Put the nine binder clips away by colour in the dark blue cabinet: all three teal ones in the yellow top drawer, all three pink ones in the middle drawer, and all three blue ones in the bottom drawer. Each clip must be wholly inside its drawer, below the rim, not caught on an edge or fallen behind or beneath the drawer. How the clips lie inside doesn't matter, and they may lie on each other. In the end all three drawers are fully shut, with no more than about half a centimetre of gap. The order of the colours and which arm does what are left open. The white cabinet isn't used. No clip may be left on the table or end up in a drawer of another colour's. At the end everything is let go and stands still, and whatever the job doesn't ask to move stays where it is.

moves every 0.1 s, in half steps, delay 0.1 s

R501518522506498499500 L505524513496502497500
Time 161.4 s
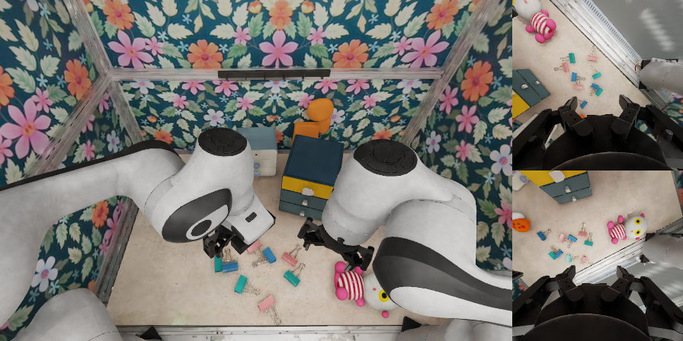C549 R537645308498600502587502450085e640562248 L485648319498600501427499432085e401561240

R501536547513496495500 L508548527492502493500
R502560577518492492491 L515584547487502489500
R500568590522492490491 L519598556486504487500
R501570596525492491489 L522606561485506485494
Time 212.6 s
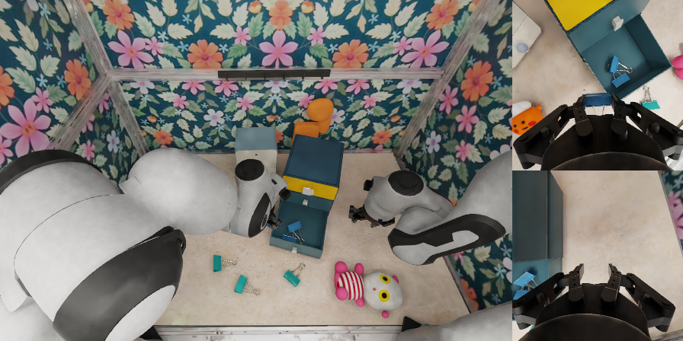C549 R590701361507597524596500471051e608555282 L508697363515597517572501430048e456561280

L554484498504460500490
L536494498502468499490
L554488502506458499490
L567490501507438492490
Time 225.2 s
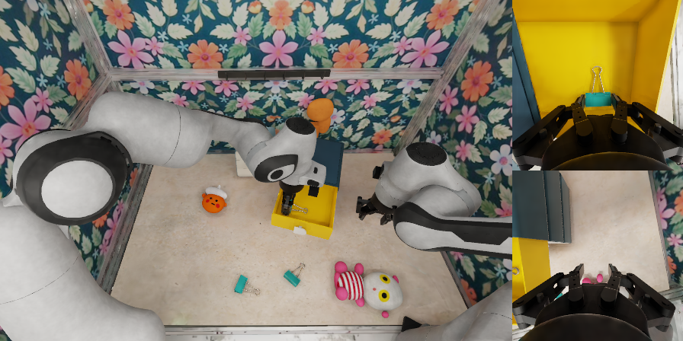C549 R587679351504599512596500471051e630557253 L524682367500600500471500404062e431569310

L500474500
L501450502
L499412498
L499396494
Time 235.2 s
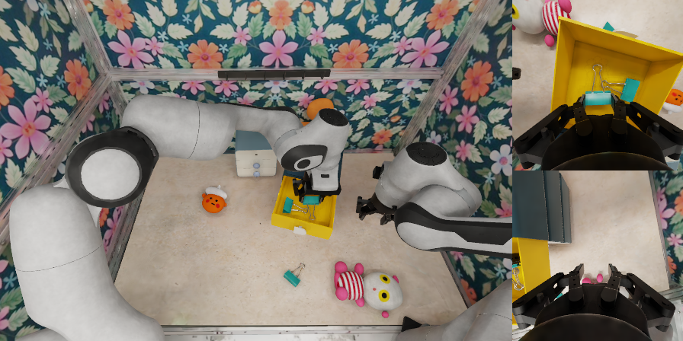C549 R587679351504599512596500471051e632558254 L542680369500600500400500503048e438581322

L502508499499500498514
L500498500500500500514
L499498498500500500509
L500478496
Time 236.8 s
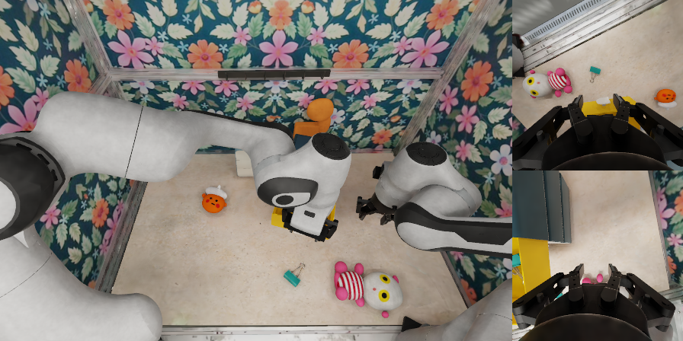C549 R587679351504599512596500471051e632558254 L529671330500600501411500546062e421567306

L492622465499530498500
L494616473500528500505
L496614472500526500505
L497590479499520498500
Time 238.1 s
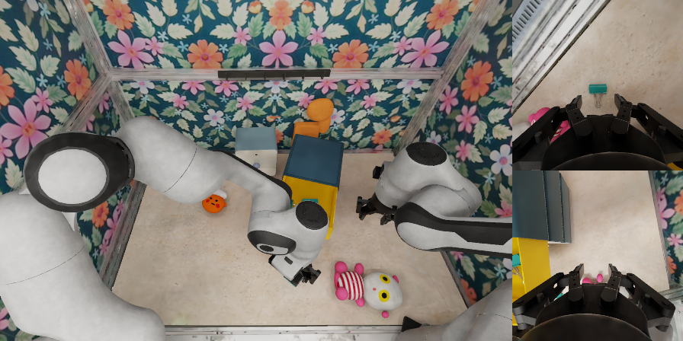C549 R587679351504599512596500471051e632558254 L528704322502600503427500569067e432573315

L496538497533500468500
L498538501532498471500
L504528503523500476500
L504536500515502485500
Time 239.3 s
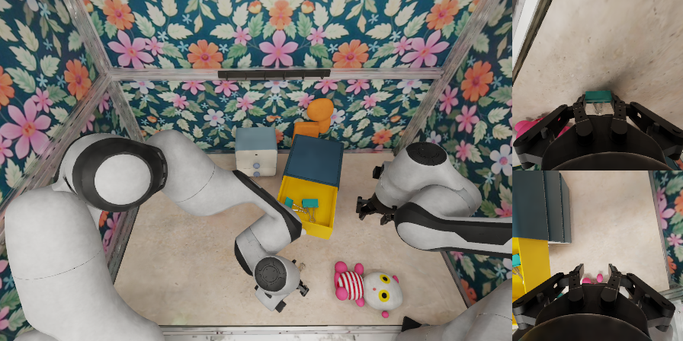C549 R587679351504599512596500471051e632558254 L527720322526593527427500569048e439577317

L499462498500500500460
L500436500500500500460
L497426499
L495436498
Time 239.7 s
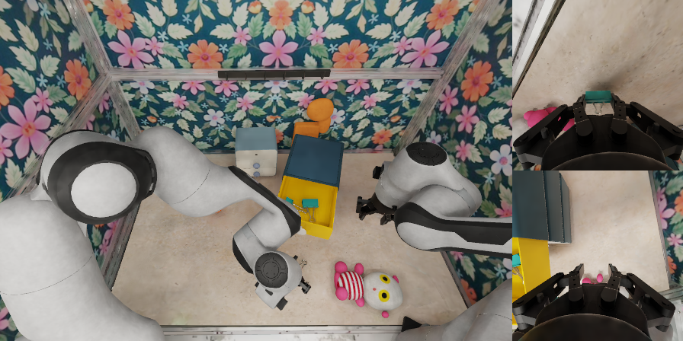C549 R587679351504599512596500471051e632558254 L528709322526592528427500568048e437570310

L495448498e481464446
L496476497e485486481
L498494501
hold
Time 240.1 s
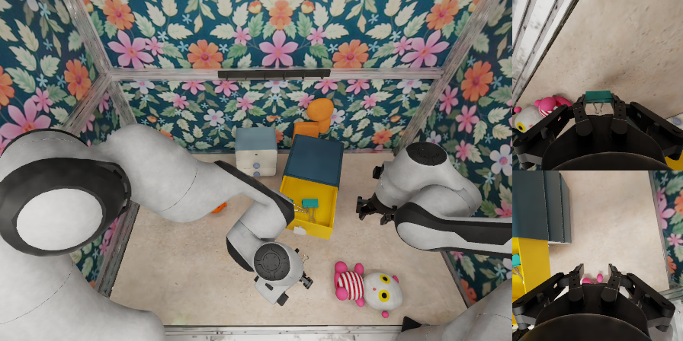C549 R587679351504599512596500471051e632558254 L527703322526593528427500568048e435564301

hold
hold
hold
hold
hold
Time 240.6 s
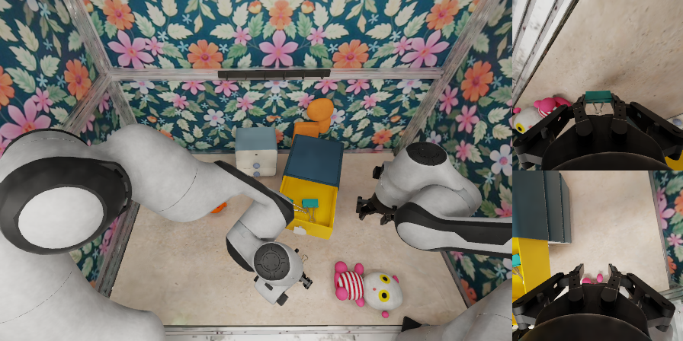C549 R587679351504599512596500471051e632558254 L527703321526593527427500568048e435563300

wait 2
L502472499500498500490
L505444497498496501490
L506426499497496499490
L500444496498494501490
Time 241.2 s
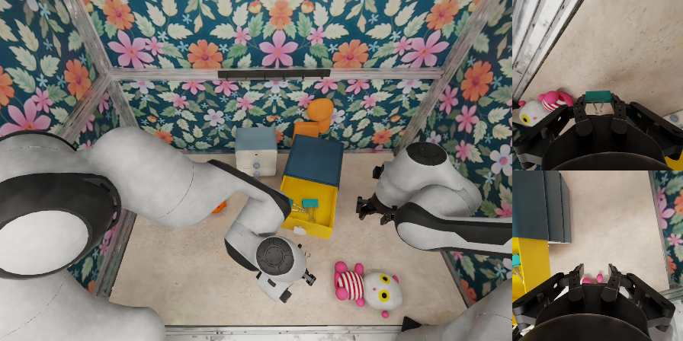C549 R587679351504599512596500471051e632558254 L529693321526593527426501567048e433560293

L494470497e459494496
L498446497497494502490e399512554
L502444499
L503412501497494502490
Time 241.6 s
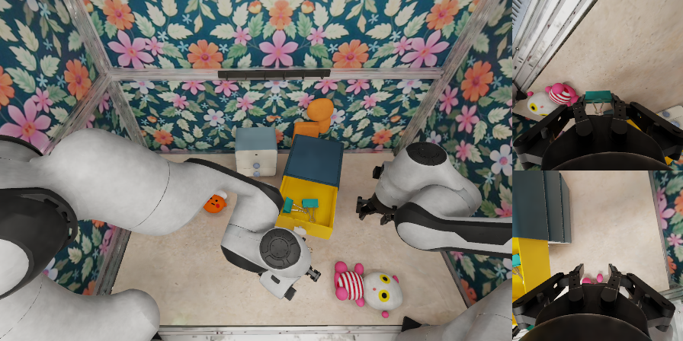C549 R587679351504599512596500471051e632558254 L530682322525593527423503564048e423559291

L503400489496490505490
L510366497496486505490
L503370510495484503490
L504410544490472506490
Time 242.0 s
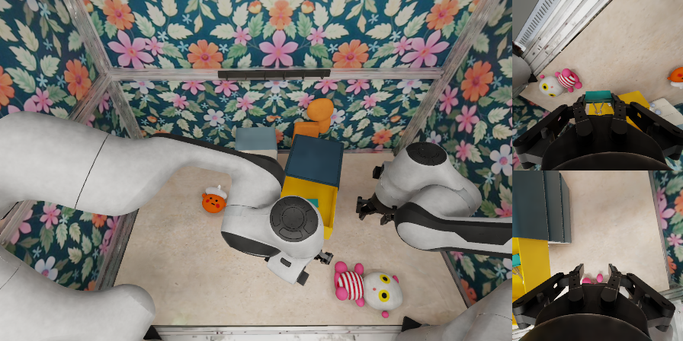C549 R587679351504599512596500471051e632558254 L531659322522594526417504556048e408563296

Re511502503 L506432581486460508490e534482479
Re512502505 L508480617484456509490e576470472
L508510617486456508490
L506536613489456509490
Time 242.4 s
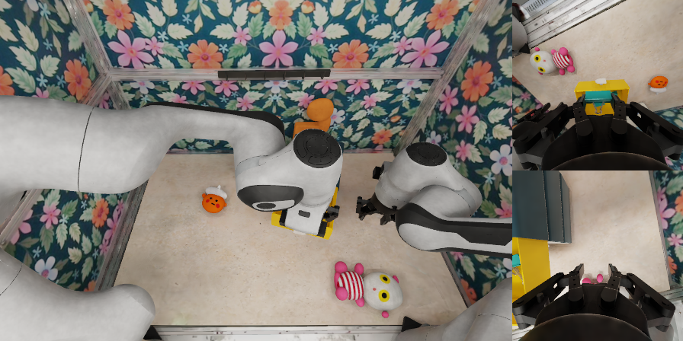C549 R587679351504599512596500471051e633558254 L531652344509597521403503526048e416561293

L509534594492464507490
L510520563496478505490
L508548535497488502490
L505578529497490499490
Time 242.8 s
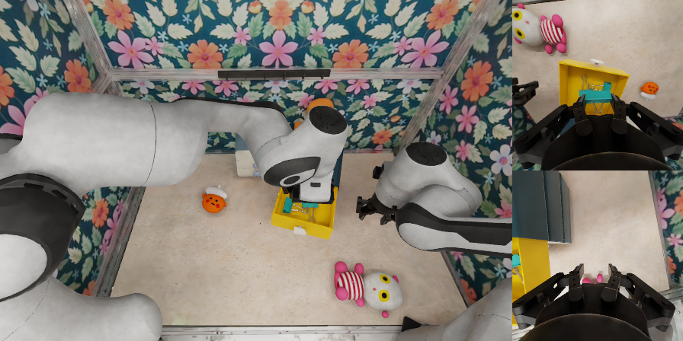C549 R587679351504599512596500471051e633558254 L532658359501598518400500506048e432560292

L501592518497494499490
L504576507
L502548503
L504542500
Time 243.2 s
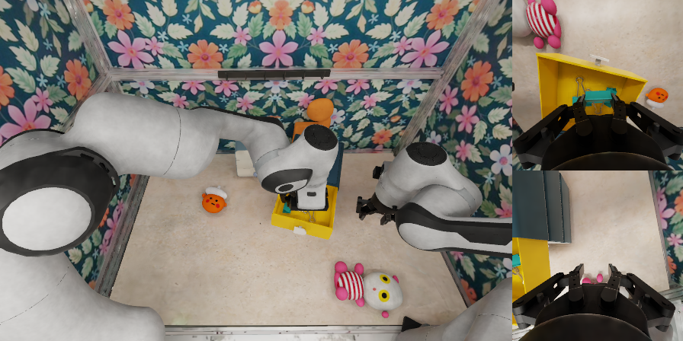C549 R587679351504599512596500471051e633558254 L532674361501599517400500504048e434564302

L504524500502500499514
L502508503502500499514
L501496502502500499514
L499496498500500500509
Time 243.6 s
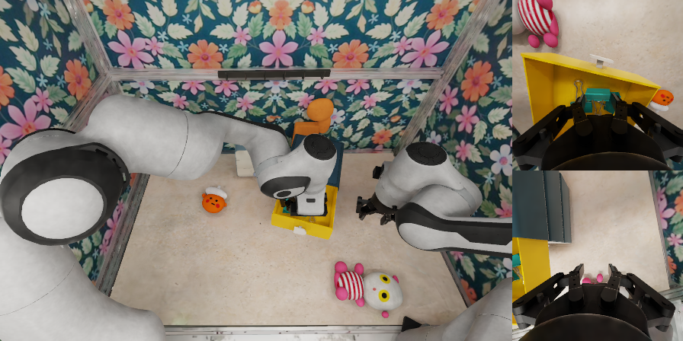C549 R587679351504599512596500470051e633558254 L532678361501599517400501504062e434565304

L499478498
L499458498
Re512504505 L496426500
Re512504505 L493412499
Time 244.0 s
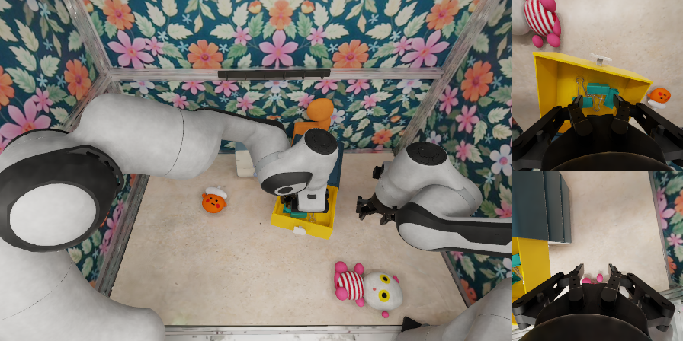C549 R587679351504599512596500471051e634558254 L532670361501598517400501504062e433563299

R483482503 L450428514494500501500
R466466505503500501500 L413454525489500501500
R438442507 L387478535484500500500e432492485
R425430505503500498500 L390482534483502498500e418504509
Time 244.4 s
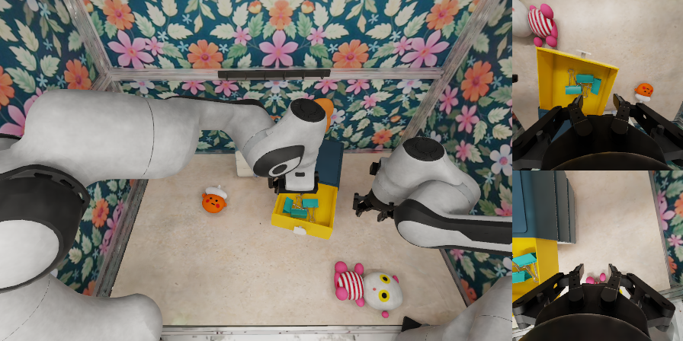C549 R580673352503599514596501471051e635558255 L517659367500599512400500503062e426559291

R410426502505500497500 L401482528486502499500
R404432496505500497500 L405486530488500500500
R396458482503500498500 L432490517491500500500
R391476476505502497500 L450490514493502499500
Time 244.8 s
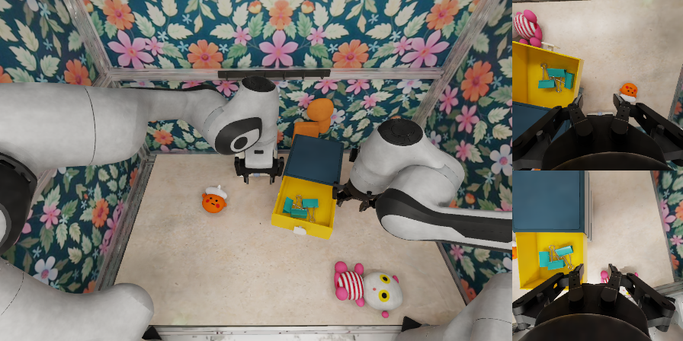C549 R560658351505598518596501471051e632557257 L497656373501600502400501503062e413561293

R389506461505502497500 L477494508
R392522455505500497500 L494498501
R402534456504500500500 L504500495
R407536460504502500500
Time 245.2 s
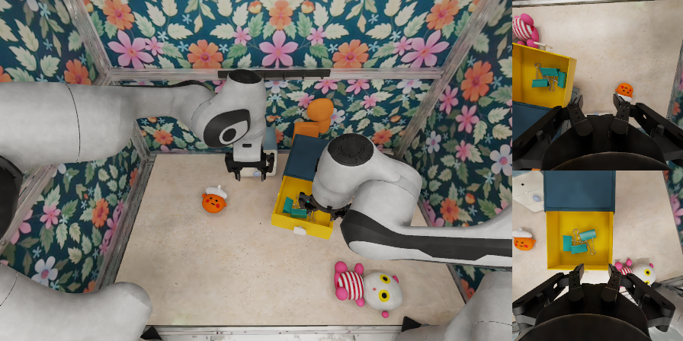C549 R537662342507597522596500471051e622555263 L495655374501600500400501504062e410561293

R440552474
R468568488
R495570503
R499560507
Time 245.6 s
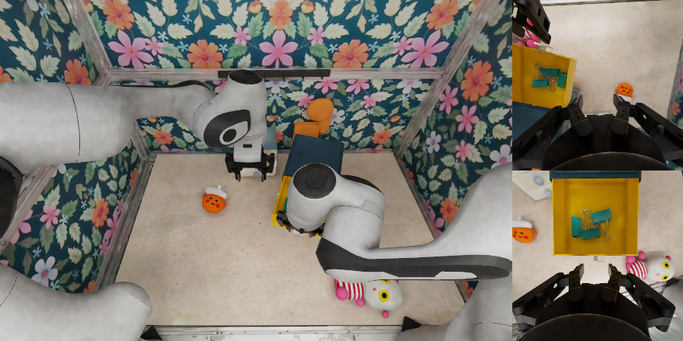C549 R529674338507597522596500471051e611553268 L494655374501600500400501504062e410561293

R500528504
R499508503
R499496503
hold
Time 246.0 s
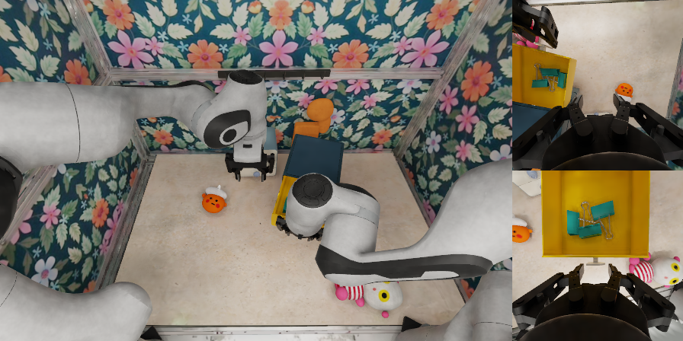C549 R529678338507597522596500470051e608554270 L494655374501600500400501504062e410561293

hold
hold
R509500529506500499500
R518500557511500496500
R522500581516500496500
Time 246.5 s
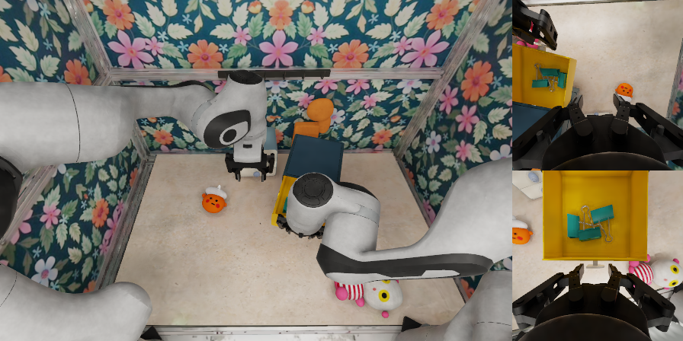C549 R531677344508596526596500471051e607554271 L494655374501600500400501504062e410561293

R523502586516500496500
R523500586516500496500
R525500587516500496500
R523500583514500497500
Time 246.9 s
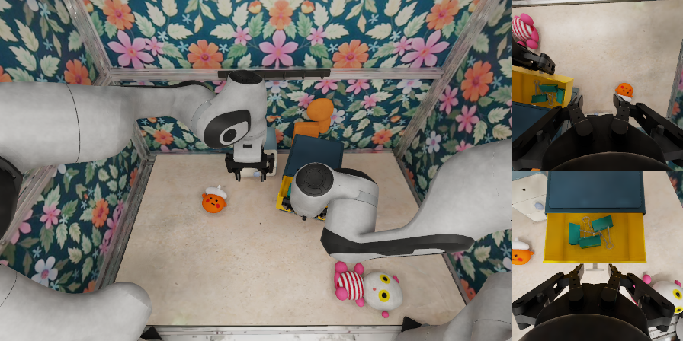C549 R536678361512592537596500470051e603554276 L494655374501600500400501504062e410561293

R522500581514500497500
R516500562510500497500
R508500544506498499500
R504500528
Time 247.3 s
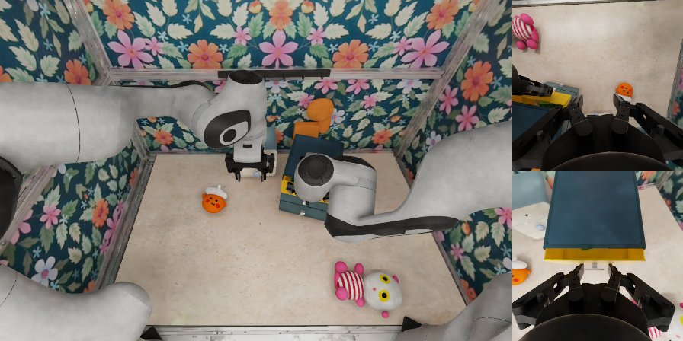C549 R540678374514589543596500471051e599555280 L494655374501600500400501504062e410561293

R507500528
R506500519
R499500507
R491494475
